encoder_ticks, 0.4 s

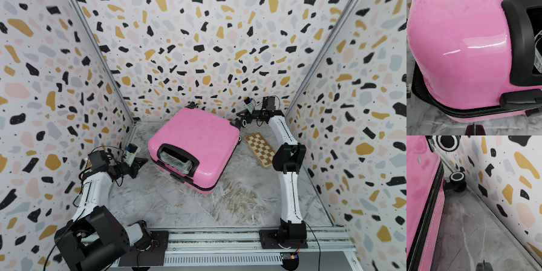R joints -1 151 149 -39 -53 -33, 632 -179 189, 46 80 -39, 86 -51 -2, 0. L joints 33 75 49 -36 56 55, 308 335 177, 67 -58 -47, -63 -77 5, 0. Camera -58 62 802, 64 -2 -77, -1 -100 1
2039,3768,3745,1605,1442,1667,0,2422,2897,2600,1640,2690,2670,0

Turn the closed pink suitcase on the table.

2039,3768,3745,1605,1442,1667,0,2411,2903,2598,1655,2720,2694,0
